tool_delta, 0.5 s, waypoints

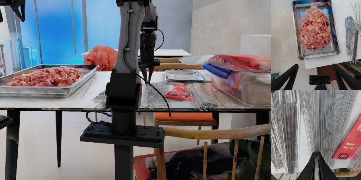R 51 208 918, 3 100 4, 99 -2 -12, 9. L -471 -43 898, 11 88 46, 98 -1 -20, 92. Camera 262, 0 26 97, 100 0 0

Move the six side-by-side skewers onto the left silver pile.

R521416493501502510491 L500500500
